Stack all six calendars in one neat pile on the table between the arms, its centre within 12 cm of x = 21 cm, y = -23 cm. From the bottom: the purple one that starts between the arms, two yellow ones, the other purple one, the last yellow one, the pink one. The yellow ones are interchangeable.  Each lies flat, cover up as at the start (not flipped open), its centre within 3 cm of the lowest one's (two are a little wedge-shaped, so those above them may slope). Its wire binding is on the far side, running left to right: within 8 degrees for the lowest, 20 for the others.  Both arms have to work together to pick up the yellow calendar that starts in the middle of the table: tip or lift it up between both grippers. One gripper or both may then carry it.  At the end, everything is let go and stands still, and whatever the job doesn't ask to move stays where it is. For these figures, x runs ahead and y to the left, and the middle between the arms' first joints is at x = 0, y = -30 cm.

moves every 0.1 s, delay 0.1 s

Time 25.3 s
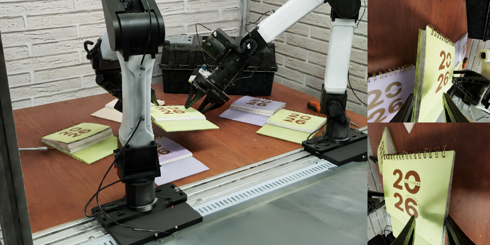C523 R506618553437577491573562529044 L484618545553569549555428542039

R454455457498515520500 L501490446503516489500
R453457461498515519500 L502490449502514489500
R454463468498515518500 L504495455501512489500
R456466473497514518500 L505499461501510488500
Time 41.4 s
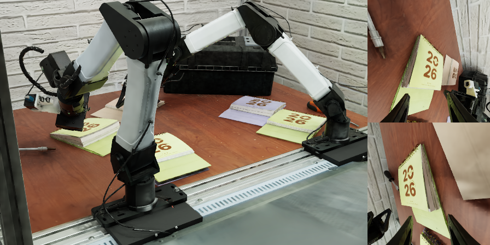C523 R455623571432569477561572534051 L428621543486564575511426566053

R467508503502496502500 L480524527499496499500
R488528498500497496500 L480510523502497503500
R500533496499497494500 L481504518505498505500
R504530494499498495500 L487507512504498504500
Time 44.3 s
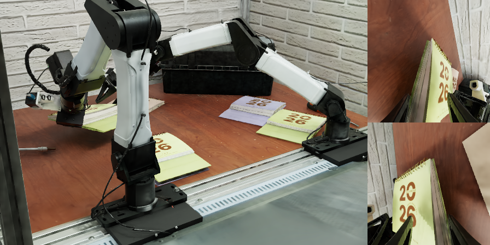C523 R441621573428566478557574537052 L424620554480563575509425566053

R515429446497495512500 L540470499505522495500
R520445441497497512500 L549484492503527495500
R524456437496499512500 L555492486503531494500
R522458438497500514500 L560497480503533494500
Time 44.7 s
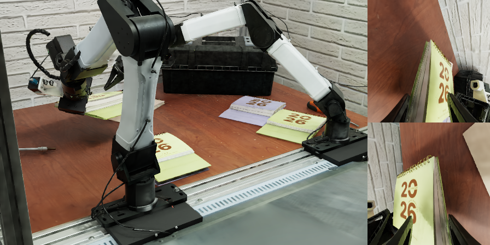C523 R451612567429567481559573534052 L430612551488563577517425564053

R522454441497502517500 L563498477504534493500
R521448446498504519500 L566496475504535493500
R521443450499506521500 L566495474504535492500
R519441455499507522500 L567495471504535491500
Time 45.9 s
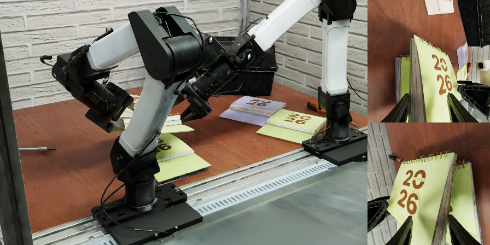C523 R492614530427569497567572518052 L469615524538567564560430539053

R488482488496505518500 L534515488503511485500
R483483491496503518500 L528514493503508485500
R478476493497502518500 L523504498504505486500
R477472492497501518500 L520495500505504487500
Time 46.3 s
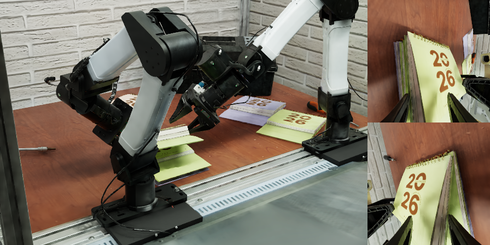C523 R496620528427569500568572516052 L474624520544568558561429537053

R477467491496500517500 L519488502505504487500
R478466490496499517500 L520487501505504487500
R479467489496498516500 L520488500504504486500
R479467489496498516500 L520487500504504486500
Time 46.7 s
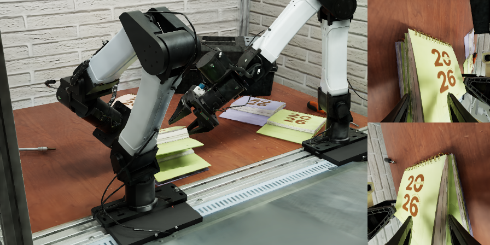C523 R496621529426568502567573515052 L474625520544568559561430536053

R479467489496498516500 L521487500504504486500
R479467489496498516500 L521487500504504486500
R479467489496498516500 L520487500504504486500
R484472491501496518500 L523488499509501490500
R488476494506493520500 L526489499514498495500
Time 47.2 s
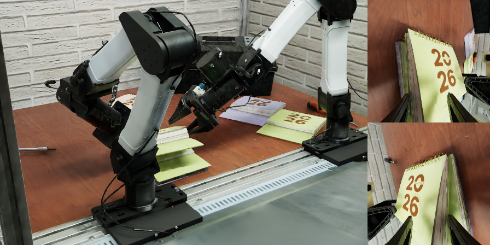C523 R496621529426567502567573515052 L474625520544568559562430536053

R489482495506493518500 L525493499513498494500
R488484495505495515500 L519496501509500492500
R486487496503497512500 L511500503504501490500
R489494497502498509500 L510504502502501490500
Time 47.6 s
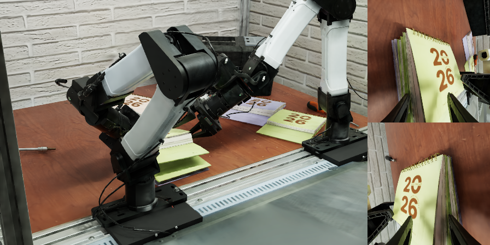C523 R497624530424564503563574522052 L476626519538565566564430532053

R493495500502499507500 L509501500501501492500
R496495503502501505500 L506498499502501494500
R501493507503501504500 L501494498501501495500
R506494510503501503500 L497494495501501495500
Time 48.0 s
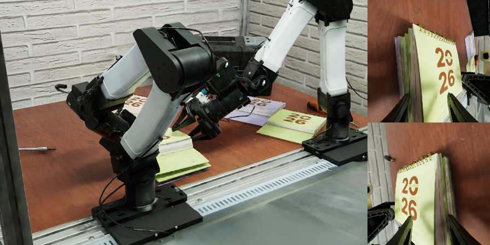C523 R497626530423564503563574523052 L476629519539566565563430534053

R510493512503501502500 L494491493501501495500
R513490513503501502500 L491487493503502497500
R512480513502500503500 L491481493504503498500
R513475512502500504500 L492477493504504498500
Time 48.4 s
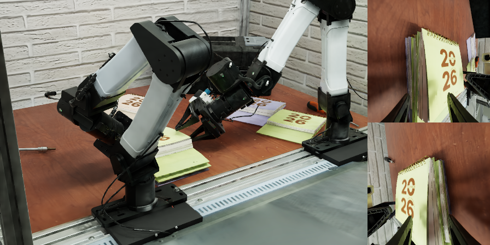C523 R500625532423563504562575523052 L472629517538566565561430537053

R512466510502499503500 L495467493504504498500
R512461508503499502500 L497458494504504498500
R520471523503503498516 L502450508502507497493
R527482538504507495516 L506445522499510495493
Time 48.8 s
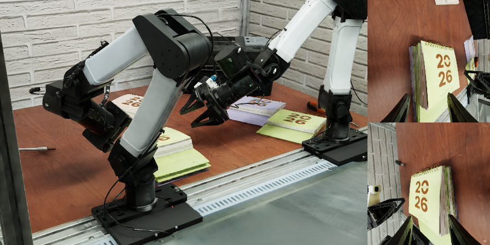C523 R503615535419559504558578522056 L466621516535567566565432534052

R535491553504511492509 L510447543498512495500
R543497558504512490500 L510453555495510494500
R551503558504512488500 L513468565494507495500
R554505556504512488500 L511477572495504496500
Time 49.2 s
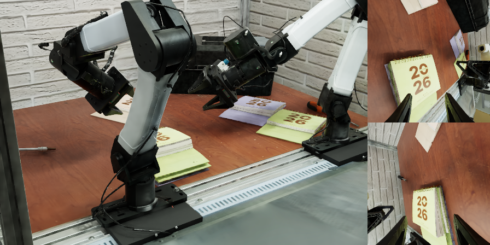C523 R511608552422560516562577514067 L470604530546567559570432522047

R556506552504512488500 L514488577497503498500
R556507550503511488500 L515494581498502498500
R557508547503511487500 L519501582500501499500
R558509545502511487500 L521504583502501499500
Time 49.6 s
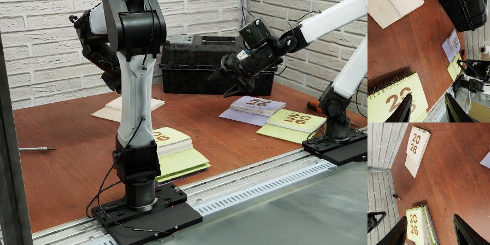C523 R528606575432565534569572502067 L479602556553568551571432517047

R558511540502510487500 L525509581503501499500
R558512537501510488500 L526511581503501499500
R557512534501510488500 L530516579504501498500
R556512532501510488500 L532518578504502498500
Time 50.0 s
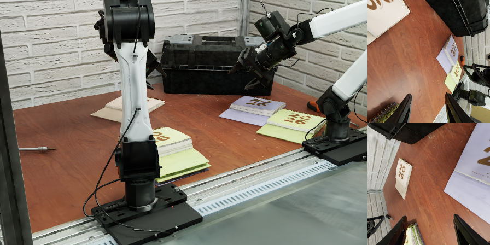C523 R544606590443569545574567491067 L489606577556567549572432513047

R557513530501510488500 L535523575504502497500
R557514529501511489500 L536525573504502497500
R559517528501513488500 L538528570503502496500
R560520527501515488500 L540530567503502496500
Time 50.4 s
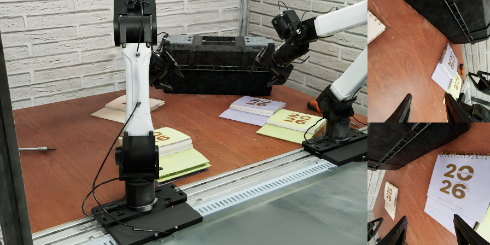C523 R563609603459573555577560477067 L503615600559565548571430507047

R556523523500515488500 L536530557502502496500
R551523520500515488500 L531530546501502496500
R531524512502509491500 L517521527
R516525507503504494500 L505513513498499498500
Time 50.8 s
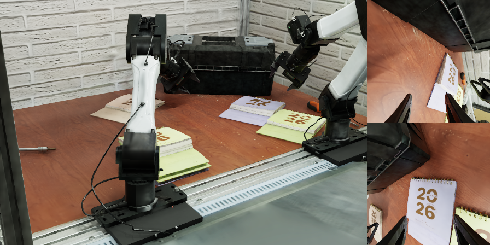C523 R580616610477578559576552462067 L516624617563561548569427502047

R506518503503501496500 L498506504
R504507504503500497500 L497503504
R502497505505500497500 L497503504
R503497504504500497500 L497503504
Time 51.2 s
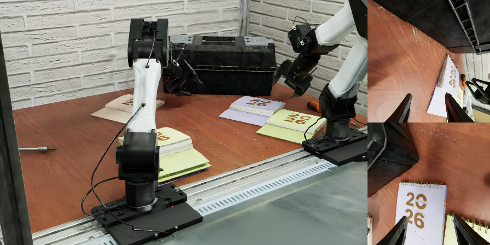C523 R582622611480578559577550460067 L517626618564561547568427504047

R503499502503500497500 L498505503
R504500501502500497500 L498508501
R504500500501500497500 L497509501
R504501499501500497500 L497508501
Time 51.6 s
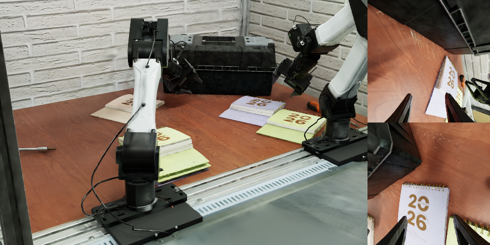C523 R582621612480577560577551461067 L517624619564560548568426503047

R504501499 L497509501
R504501499501500497500 L498508501
R504501499501500497500 L498509500
R503501499501500497500 L498509500
R503501499501500497500 L497509501
R504501499 L497509501
R504501499 L497509501
R504501499 L498509500
R504501499 L498509500
R504501499 L499508500
R504501499 L499507500
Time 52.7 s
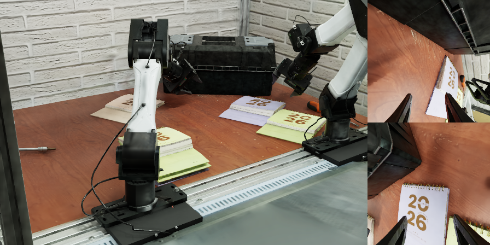C523 R582621612480577561577551461067 L517625619564561548568426503047

R503501499 L499506500
R503501499 L499506500
R503501499 L498506500
R503501499 L499506499
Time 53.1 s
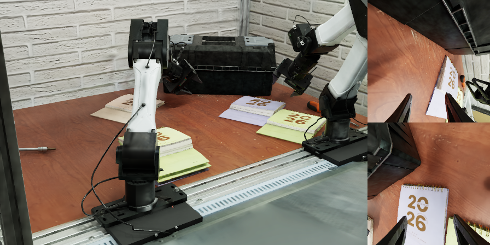C523 R582621612481577561577550460067 L517625619564561548568426503047

R503501499 L499505499
R502501498 L499504499
R502501498 L499504499
R501512503 L499504499
R500524508 L500504499
R499529508 L499504499
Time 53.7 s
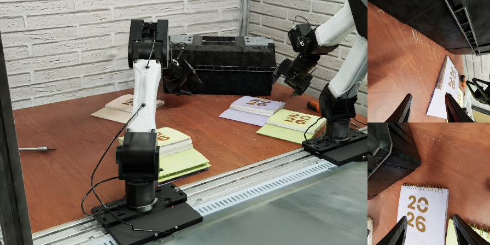C523 R582623613481577561577550460067 L517626619564561547568426504047

R497524507 L499503499
R496511509505501500500 L500502500
R494506510506501500500
R490502510505500501500
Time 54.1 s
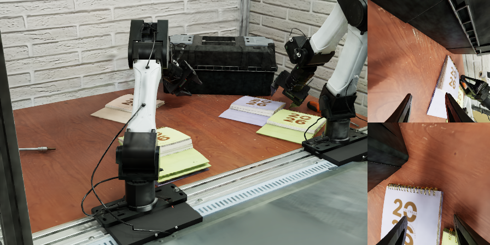C523 R582632613482579559578548459067 L517626619564561547568426504047

R488501510503500501500
R483498512503500501500
R479496514503501501500
R475496514
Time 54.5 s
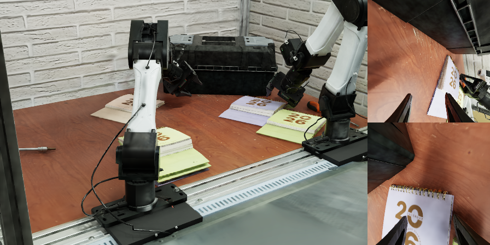C523 R578634616481577561578549462067 L517627619564561547568427504047

R474496514
R472496513
R472496513
R472496512
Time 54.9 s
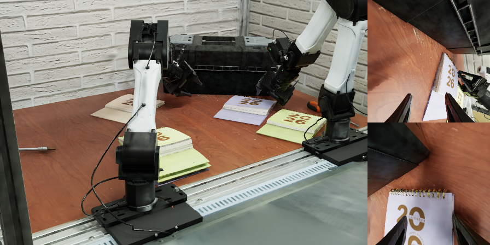C523 R570634620481577561579549463068 L517627619564561547568427504047

R472497511
R472497510
R471497510
R471497509
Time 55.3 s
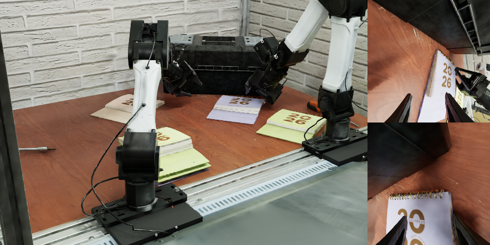C523 R560634623481577561579549463068 L517627619564561547568427504047

R471497508
R477498506
R481498504
R489498503
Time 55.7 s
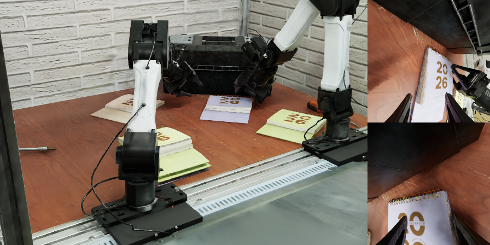C523 R553634625480576562578550463068 L517627619564561547568427504047

R494498502
R499495501
R503492501500502499500
R506486501
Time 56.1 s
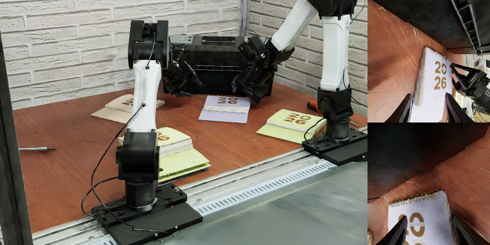C523 R552634625481576562578550462068 L517627619564561547568427504047

R510479500501502500500
R510466501
R508455502
R515462484498496504477 L499487487502501500500
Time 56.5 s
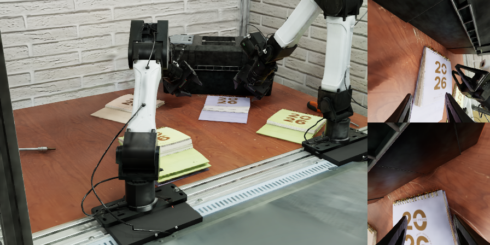C523 R553628625481576562577551461068 L517627619564561547568427504047

R521472465495490507477 L498474475503501500500
R527483445489482511488 L504462473504503500500
R526492433484476514500 L509440482509504500500
R509497444481469519500 L514445509511505500500
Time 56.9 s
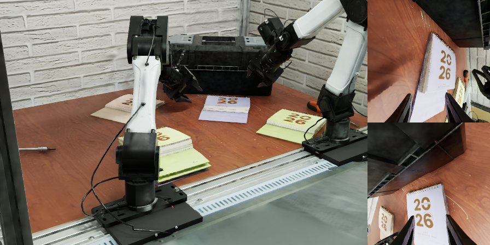C523 R560616617469573560573559466046 L517628612564564543568427508047

R492500454479465522500 L517468522508505500500
R475508472479465522500 L518495526503504501500
R465508484481467521500 L518524518497504501500
R470508492490476517500 L513546502491503502500
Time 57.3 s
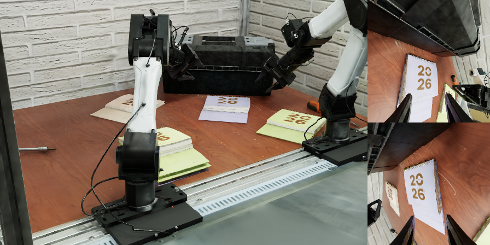C523 R562618608443575534569566470046 L520613622565557550567426497047

R480510494497484512500 L508548494492502502500
R489505494501491508500 L505528493496501501500
R494502495502494505500 L505510496
R496499496501496504500 L505501499
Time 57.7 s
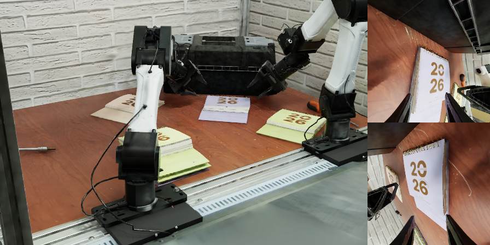C523 R557622607432570520566571475046 L521627621566562544567426503047

R497498497501497503500 L505499500
R498500496500498502500 L505500498
R499501495 L505501498
R500501495 L505501498
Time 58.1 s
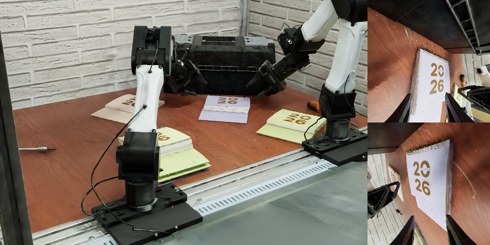C523 R556621607430569521565573477046 L521627621566561544567426502047

R500501495 L505501497
R499500495 L505501498
R499501495 L505501497
R499501495 L505500497
R499501495 L505500497
R500501495 L505500497
R500501495 L505500497
R500501495 L505500497
R500500495 L505500498
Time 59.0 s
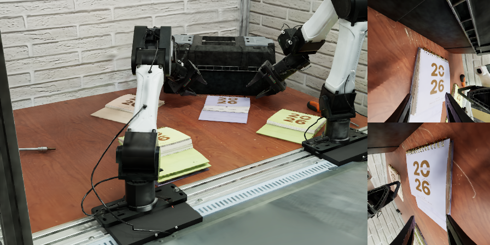C523 R556622607430569521565573477046 L521627621566561544567426502047

R500501496 L505500498
R500500496 L505499498
R500500496 L504498498
R500500496 L504498498
R500500496 L504498498
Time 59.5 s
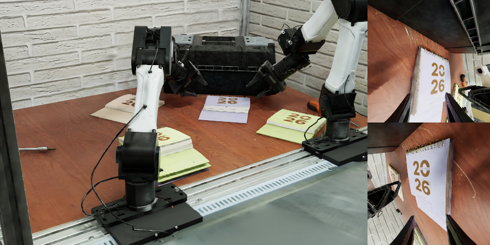C523 R556622607430569521565573477046 L521627621566561544567426502047

R500500496 L504497499
R500501496 L504497499
R500501496 L504496499
R500501497 L503496499
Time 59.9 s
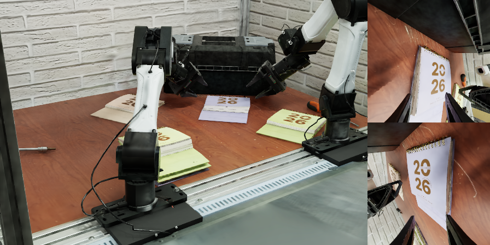C523 R556622606430568520564573477046 L522628621566561544567426502047

L502496499
L502496500
L502495500
L502494500
R500510506499511500500 L507505499501497501500
R499520513499522500500 L512514498501494501500
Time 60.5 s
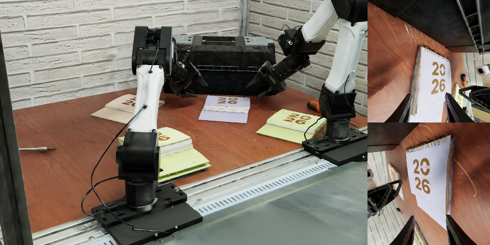C523 R556622606429568520564573477046 L522629621566561544567426502047

R498524515500521500500 L513518498501494501500
R495519518502516500500 L510508502504495501500
R494510521505510501500 L505494509507496501500
R494506518505507501500 L501498506504497501500
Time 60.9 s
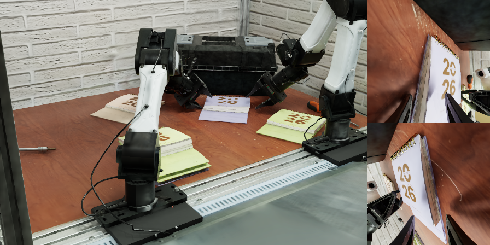C523 R556631606434570527561571464046 L526637619565562545567426505046

R494506514505505501500 L501501503502497501500
R495507511504504500500 L502505501
R497509506501503498500 L503508498500498502500
R498509503500503497500 L503512495497498502500
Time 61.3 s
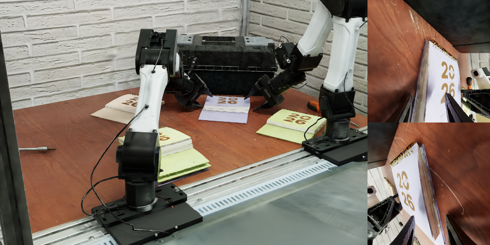C523 R555633608434569530559573464046 L526637620564560548567425504046

R499512500497504496500 L504516492495498503500
R499516497495504495500 L505519490493498503500
R496514498495503496500 L511522486492499503500
R494511498496502497500 L517525482490500502500
